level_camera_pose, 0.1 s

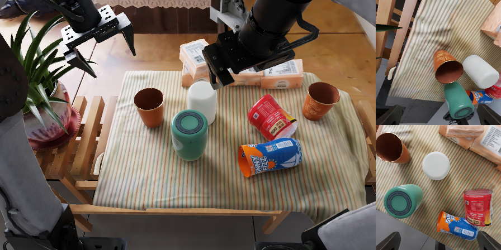R 83 330 354, -17 95 27, 88 2 47, 92. L -164 363 433, 26 97 -2, 86 -23 45, 90. Camera 562, -1 81 59, 100 2 0
R521583339483595527588502547092 L459591358526597498586477545090

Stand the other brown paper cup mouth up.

L464590356526596497586478545092
